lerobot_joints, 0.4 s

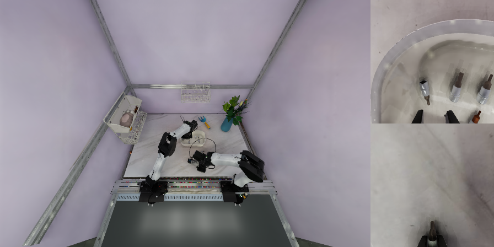R joints 60 92 46 -33 -3 -15, 137 -49 14, 5 19 -98, 97 -25 0, 10. L joints -35 135 116 -69 -17 -42, 403 71 46, 18 21 -96, 12 -97 -19, 23. Camera -127 70 919, 63 0 -77, 0 -100 0
{"right_j1.pos": 60.5, "right_j2.pos": 91.6, "right_j3.pos": 45.9, "right_j4.pos": -32.9, "right_j5.pos": -2.7, "right_j6.pos": -15.4, "right_grip.pos": 10, "left_j1.pos": -34.9, "left_j2.pos": 135.0, "left_j3.pos": 115.6, "left_j4.pos": -69.3, "left_j5.pos": -16.5, "left_j6.pos": -41.6, "left_grip.pos": 25}

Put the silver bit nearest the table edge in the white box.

{"right_j1.pos": 52.6, "right_j2.pos": 86.2, "right_j3.pos": 54.9, "right_j4.pos": -47.6, "right_j5.pos": 0.4, "right_j6.pos": -8.8, "right_grip.pos": 0, "left_j1.pos": -36.2, "left_j2.pos": 120.7, "left_j3.pos": 106.9, "left_j4.pos": -71.8, "left_j5.pos": -14.9, "left_j6.pos": -31.5, "left_grip.pos": 26}
